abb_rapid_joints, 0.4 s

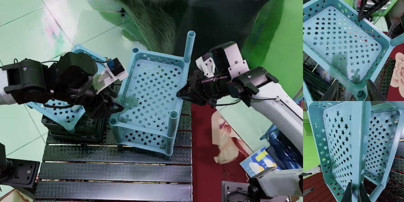R joints 34 76 64 -43 -32 52, 222 -137 211, 11 72 -69, -8 -68 -73, 11. L joints -66 81 80 -46 1 -13, 155 38 258, 25 -63 -74, -83 -53 17, 46. Camera -220 -93 988, 47 5 -88, 11 -99 0
T_ROB_R: MoveAbsJ [34.5,75.6,63.6,-42.5,-31.9,52.3], vmax, fine, tool0;
T_ROB_R: g_MoveTo 11.1;
T_ROB_L: MoveAbsJ [-66.4,81.5,79.8,-45.7,1.3,-13.3], vmax, fine, tool0;
T_ROB_L: g_MoveTo 46.1;

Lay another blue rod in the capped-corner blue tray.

T_ROB_R: MoveAbsJ [34.5,77.0,62.5,-46.7,-29.4,52.7], vmax, fine, tool0;
T_ROB_R: g_MoveTo 0.0;
T_ROB_L: MoveAbsJ [-74.2,78.8,69.7,-19.2,-3.0,-10.5], vmax, fine, tool0;
T_ROB_L: g_MoveTo 49.3;
